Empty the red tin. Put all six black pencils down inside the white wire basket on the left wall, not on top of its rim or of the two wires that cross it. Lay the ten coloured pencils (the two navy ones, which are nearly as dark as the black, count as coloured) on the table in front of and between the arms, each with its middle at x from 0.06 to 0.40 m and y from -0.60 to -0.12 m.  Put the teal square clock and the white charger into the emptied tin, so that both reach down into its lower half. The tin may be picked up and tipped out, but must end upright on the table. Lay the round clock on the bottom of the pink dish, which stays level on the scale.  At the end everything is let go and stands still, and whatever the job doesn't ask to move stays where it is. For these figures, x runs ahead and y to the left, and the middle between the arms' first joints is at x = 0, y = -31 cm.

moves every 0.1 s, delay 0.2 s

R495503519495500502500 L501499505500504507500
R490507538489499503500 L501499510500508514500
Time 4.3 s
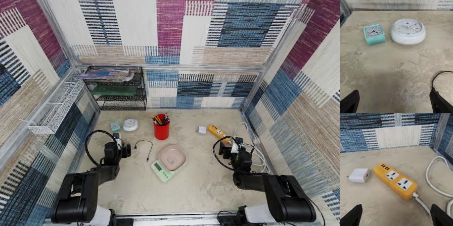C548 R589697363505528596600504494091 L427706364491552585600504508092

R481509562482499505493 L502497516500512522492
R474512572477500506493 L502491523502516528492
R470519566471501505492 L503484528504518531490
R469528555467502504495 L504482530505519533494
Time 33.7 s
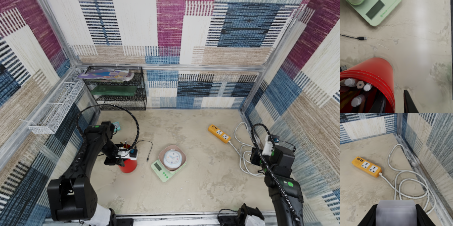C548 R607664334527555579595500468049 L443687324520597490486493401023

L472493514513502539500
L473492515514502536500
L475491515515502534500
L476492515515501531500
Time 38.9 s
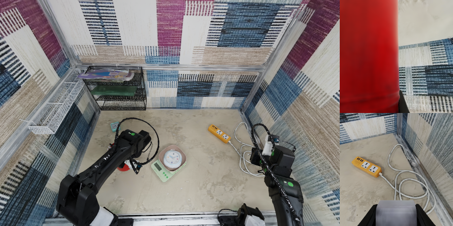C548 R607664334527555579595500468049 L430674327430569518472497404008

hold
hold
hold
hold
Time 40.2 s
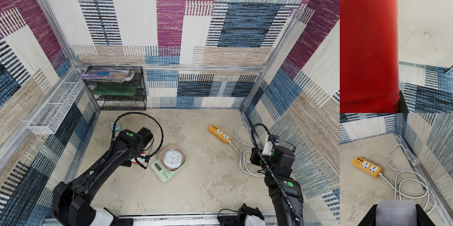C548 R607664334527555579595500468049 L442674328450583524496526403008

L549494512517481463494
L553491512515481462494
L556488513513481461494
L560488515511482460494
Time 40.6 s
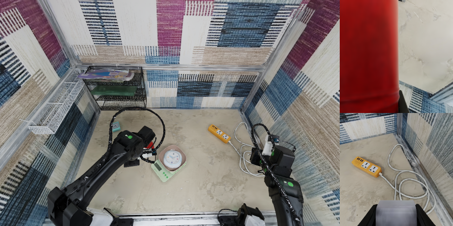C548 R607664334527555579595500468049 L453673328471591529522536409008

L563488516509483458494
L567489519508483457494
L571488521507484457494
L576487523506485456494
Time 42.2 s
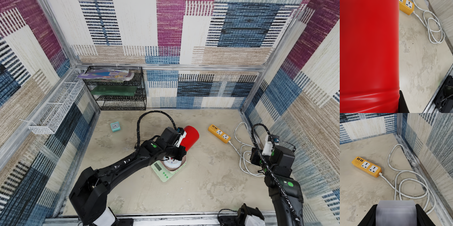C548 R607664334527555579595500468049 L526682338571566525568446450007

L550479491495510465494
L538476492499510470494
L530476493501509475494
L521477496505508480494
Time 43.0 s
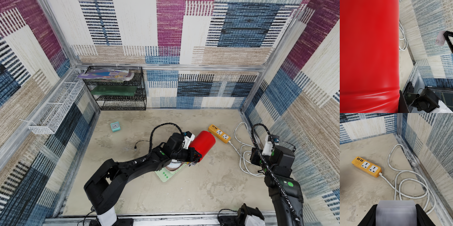C548 R607664334527555579595500468049 L541681334590543513544419461007

L509490500508506491494
L508489501508505492494
L507486502509503492494
L506482504509502492494
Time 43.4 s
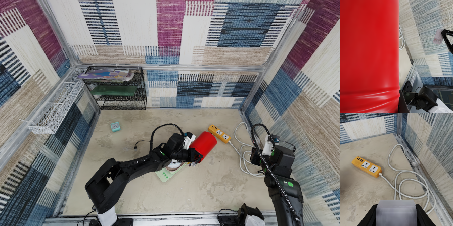C548 R607664334527555579595500468049 L542683332591541509541418461007

L505482505509501493494
L505484505507500494494
L504488504505500496494
L502493503503499497494
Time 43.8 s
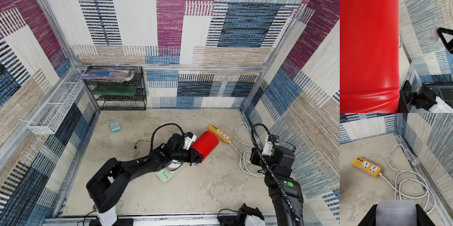C548 R607664334527555579595500468049 L543680333593536509536418456007

L501496502
L500498501
hold
hold
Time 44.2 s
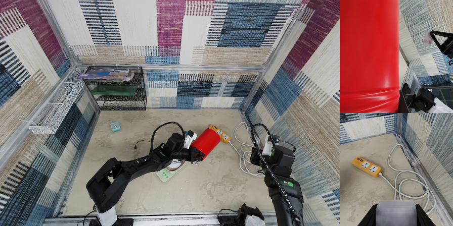C548 R607664334527555579595500468049 L544678334594533510534419453007

L499502500
hold
L499502500
hold
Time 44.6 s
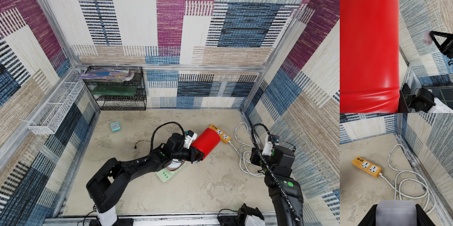C548 R607664334527555579595500468049 L544678333594533510534419453007

hold
hold
hold
hold
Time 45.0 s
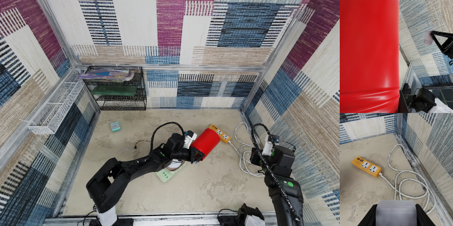C548 R607664334527555579595500468049 L544678334594533511535419453007

hold
hold
hold
hold
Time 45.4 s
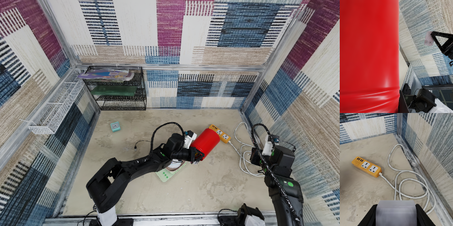C548 R607664334527555579595500468049 L544679334594534511535418454007

hold
hold
hold
hold
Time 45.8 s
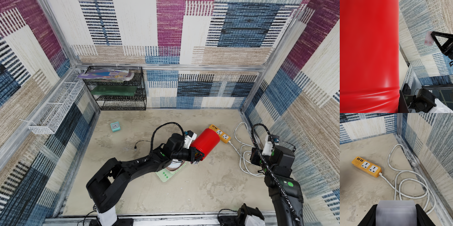C548 R607664334527555579595500468049 L544679334594534511535418454007

hold
hold
hold
hold
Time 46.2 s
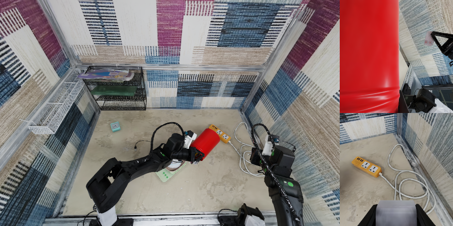C548 R607664334527555579595500468049 L544679334594534511535418454007

hold
hold
hold
hold
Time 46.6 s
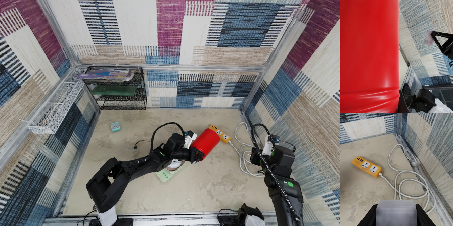C548 R607664334527555579595500468049 L544679334594534511535418454007

hold
hold
hold
hold
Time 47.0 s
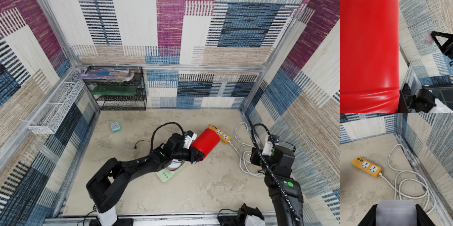C548 R607664334527555579595500468049 L544679334594534511535418454007

hold
hold
hold
hold
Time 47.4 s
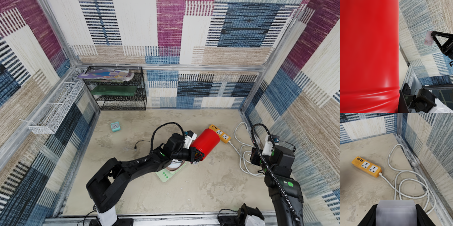C548 R607664334527555579595500468049 L544679334594534511535418454007

hold
L503505496504499499494
L506511491508498498494
L508514490512497495494
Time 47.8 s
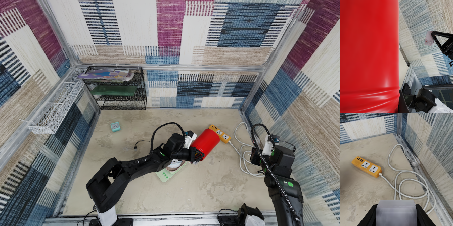C548 R607664334527555579595500468049 L544680333593534511536419454007

L509509495516496492494
L509502502520495490494
L509500507521494489494
L508500510517494491494
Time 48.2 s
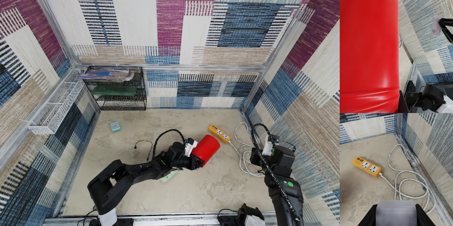C548 R607664334527555579595500468049 L545686327594531516534422447007

L507500509513495493494
L508497510510495495494
L509496510508495496494
L511500509506494497494
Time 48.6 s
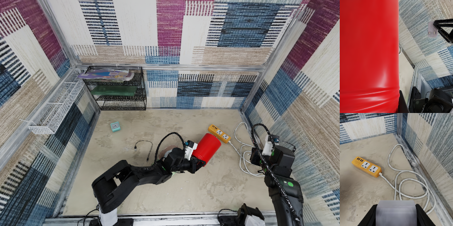C548 R607664334527555579595500468049 L547686328595525521533426442007

L513502510505494497494
L516502512505492497494
L519499515505490497494
L525495520506488496494
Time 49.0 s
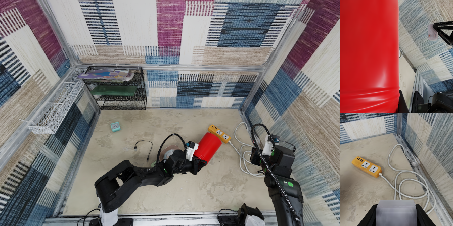C548 R607664334527555579595500468049 L549688327594525525535427441007

L528491523506486495494
L530492527505484495494
L529494529505483495494
L528497531504482496494
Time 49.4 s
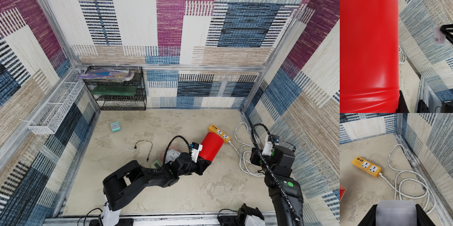C548 R607664334527555579595500468049 L556689330591523534540429442007

L527499532504482496494
L527499533503481497494
L526501533503481497494
L525504534502481498494
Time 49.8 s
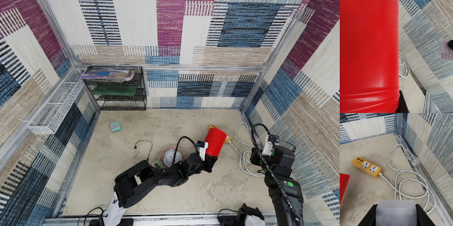C548 R607664334527555579595500468049 L567687338585519549547430446007

L524508534501482500494
L523512535500482501494
L523513534500482502494
L521515532501482502494
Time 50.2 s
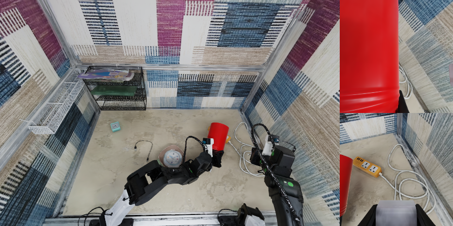C548 R607664334527555579595500468049 L576685347577514562552431451007

L519518529502483502494
L515523522505485503494
L511526518508487504494
L508527513510489504494
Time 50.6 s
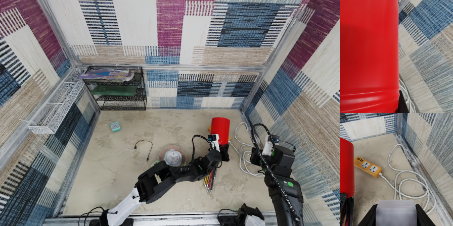C548 R607664334527555579595500468049 L582683353569509572556430455007

L506522510512491503494
L504514513511493501494
L502507517511495500494
L500502521509496500494
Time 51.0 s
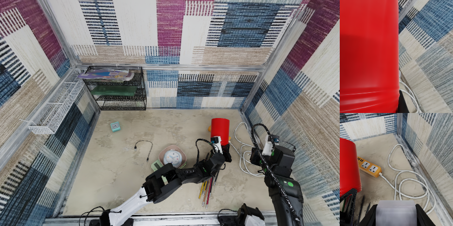C548 R607664334527555579595500468049 L585689356564503577561437452007

L499503523508497500494
L498508520506497501494
L497513517503497502494
L498518511501498503494
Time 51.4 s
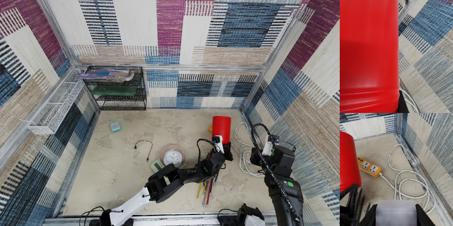C548 R607664334527555579595500468049 L585685360562496578560439449007

L500520507500499504494
L501520506500499503494
L501520506500499503494
L500518505500499503494
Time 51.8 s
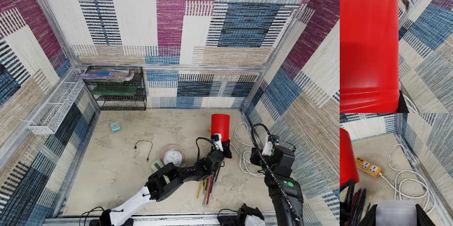C548 R607664334527555579595500468049 L585686361561495579561439449007

L499513504
L498503504
L499497503
L499495501
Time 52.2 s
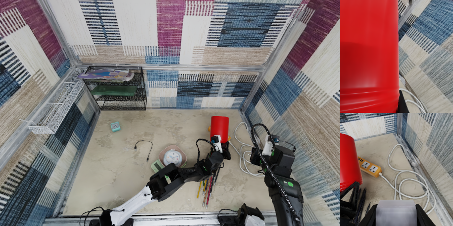C548 R607664334527555579595500468049 L585691361561498579563441450007

L500497500
L500498499
L500498499
hold
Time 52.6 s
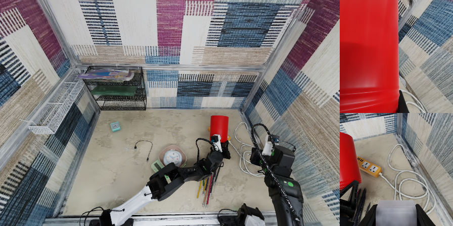C548 R607664334527555579595500468049 L585690362561497579563441450007

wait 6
L486485500498504500494
L472472501495509501494
L451457499493513507494
L438434500493515509494
L437433494495513515494
L442449485497513522494
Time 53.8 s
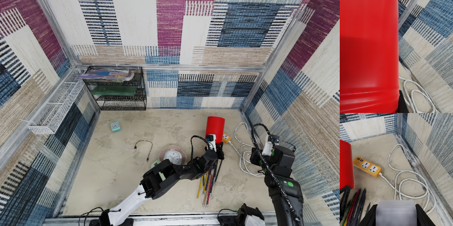C548 R607664334527555579595500468049 L572688362567511574565444449007

L449481476497512532494
L452511470495513540494
L450526471493512545494
L444526473493511546494
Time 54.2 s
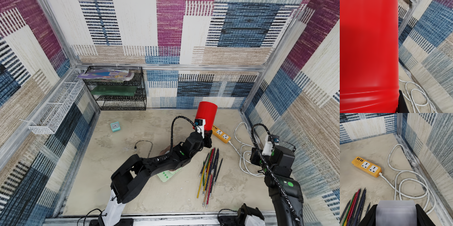C548 R607664334527555579595500468049 L554666360569521569570457443007

L436519477494509545494
L433511476495508543494
L433505475496508542494
L434500475497509541494
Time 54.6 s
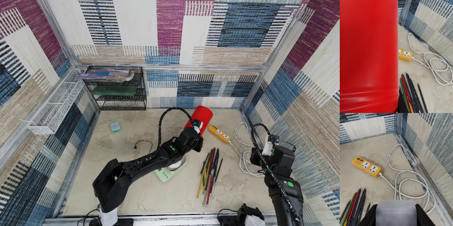C548 R607664334527555579595500468049 L535670354558555561577488437007

L432499476498508541494
L429500477498507542494
L426502477498506542495
L425503477498506542495
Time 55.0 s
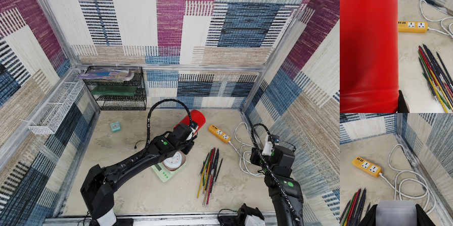C548 R607664334527555579595500468049 L521669349543571556571512431007

L423503477498506542495
L422502478499505542495
L422501478499505542495
L422500478500505542495
